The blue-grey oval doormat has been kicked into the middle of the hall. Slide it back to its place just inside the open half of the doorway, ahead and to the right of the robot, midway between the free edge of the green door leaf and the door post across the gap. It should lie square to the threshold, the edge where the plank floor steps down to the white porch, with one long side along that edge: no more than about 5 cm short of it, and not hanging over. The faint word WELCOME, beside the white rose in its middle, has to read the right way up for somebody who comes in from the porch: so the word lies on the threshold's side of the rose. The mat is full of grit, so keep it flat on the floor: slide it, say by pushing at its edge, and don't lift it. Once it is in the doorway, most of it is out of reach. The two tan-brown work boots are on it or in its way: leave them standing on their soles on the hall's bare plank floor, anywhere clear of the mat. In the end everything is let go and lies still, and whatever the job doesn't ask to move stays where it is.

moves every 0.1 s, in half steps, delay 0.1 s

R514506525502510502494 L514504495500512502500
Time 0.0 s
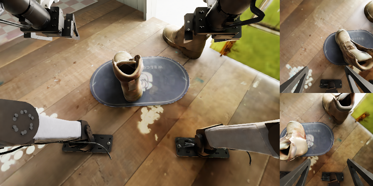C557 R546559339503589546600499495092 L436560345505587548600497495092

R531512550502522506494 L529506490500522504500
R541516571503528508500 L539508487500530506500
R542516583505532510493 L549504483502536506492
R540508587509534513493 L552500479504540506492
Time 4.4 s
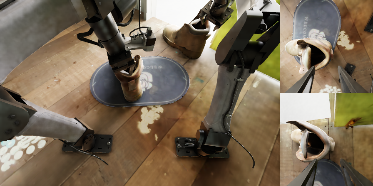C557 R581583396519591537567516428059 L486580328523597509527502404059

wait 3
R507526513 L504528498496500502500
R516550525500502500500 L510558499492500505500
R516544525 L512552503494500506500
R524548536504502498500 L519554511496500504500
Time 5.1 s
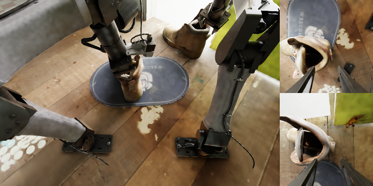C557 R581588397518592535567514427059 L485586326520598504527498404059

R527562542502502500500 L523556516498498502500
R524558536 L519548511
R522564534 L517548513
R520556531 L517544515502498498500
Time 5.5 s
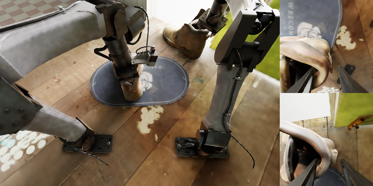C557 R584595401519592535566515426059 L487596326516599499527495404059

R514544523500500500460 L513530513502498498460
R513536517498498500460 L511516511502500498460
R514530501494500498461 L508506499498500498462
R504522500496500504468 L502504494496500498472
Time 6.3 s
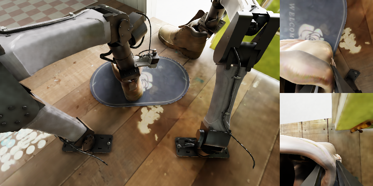C557 R586599404521591536567513427032 L489600329516599502528498404029

R506494494 L503478492
R511472489 L502452494
R520452477 L502428494
R526438466 L502408494
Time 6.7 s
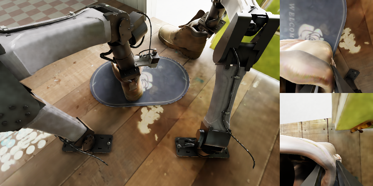C557 R586599404520591535567514427032 L489599329516599501528496404029

R527440462 L502418498
R523442463 L502434504508500495490
R516442467 L501450516514502497490
R512436471502496494490 L502454522518502495490
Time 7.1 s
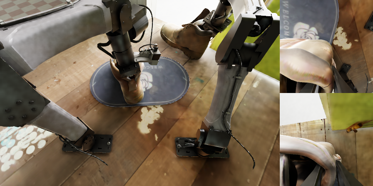C557 R590597402518593533565514425032 L489594325515599493528489405028

R512434473504496494490 L502454524518502495490
R512428475506496494490 L504456524518502495490
R514424473508498495490 L504458524518502495490
R514424473508498495490 L506466526518502495490
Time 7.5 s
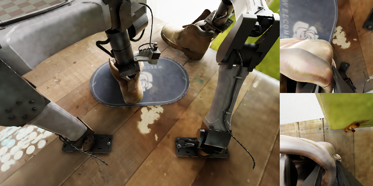C557 R591597400517593531565513425032 L489591325515599492529488405027

R510424477508498495490 L504478524516500497490
R507424478509498493490 L499488518512500499490
R507422480511498493490 L499494512510500499490
R505426482511498493490 L501494510508502497490
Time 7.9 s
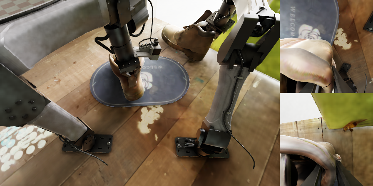C557 R592597399517594530565513425031 L489589327516599496529492405027

R503426484511498493490 L501494508508502497490
R503426486511498493490 L503494508506502496490
R503428490513498493490 L502494506506502496490
R500430506518498495490 L502496504
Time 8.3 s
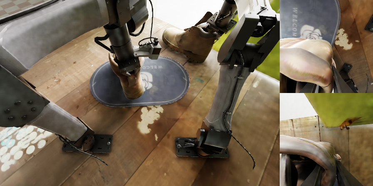C557 R593597395518595525565507424031 L489589328516599498528494404027

R494430526526498496490
R492438534528498498490
R492454534524498500490
R492478532518498501490 L500504498
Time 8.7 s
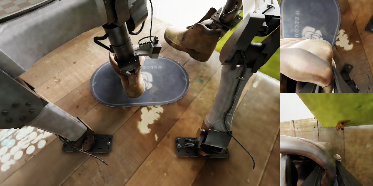C557 R594589393520594527565508425031 L489588328517599500528495404027

R494500532512498503490 L500504498
R494510526508498503490 L498504498
R493514518 L498504498
R495516514 L498504498
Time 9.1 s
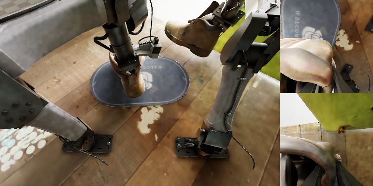C557 R594586395521592534565513425031 L489588328517599500528495404027

R493518508 L498504498
R494518500 L498504498
R494518498 L498504498
R496514496
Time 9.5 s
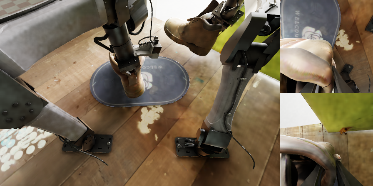C557 R593587397520591535566514426031 L489588328517599500528495404027

R500504496
hold
hold
R518502473 L478500506500496500490
R536502446 L453500511500490500490
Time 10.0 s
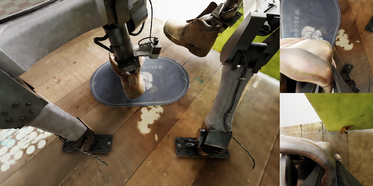C557 R593588397520592535566514426031 L489588328517599500527495404027

R547496425 L435500516498488500490
R550474441 L445500512498488500490
R557458452511500493490 L447502510496490500490
R555458458515498493490 L446504504496494500490
